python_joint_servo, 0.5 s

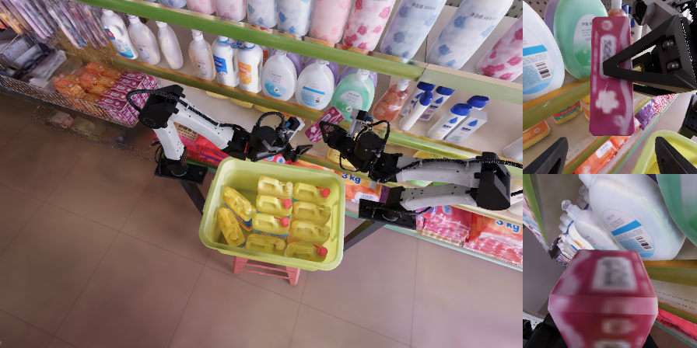R joints 78 59 28 26 33 49, 163 -110 405, 71 70 -8, 44 -53 -72, 41. L joints -88 94 54 27 -36 -8, 116 -45 377, 62 -77 -18, -78 -63 0, 79. Camera -407 -17 1077, 45 10 -89, 22 -98 0
right.servo_j([1.354, 1.024, 0.487, 0.448, 0.574, 0.858])
right.gripper.move(0.041)
left.servo_j([-1.539, 1.637, 0.937, 0.473, -0.632, -0.138])
left.gripper.move(0.079)

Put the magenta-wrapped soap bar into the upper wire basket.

right.gripper.move(0.000)
left.servo_j([-1.480, 1.760, 1.048, 0.527, -0.560, -0.122])
left.gripper.move(0.080)
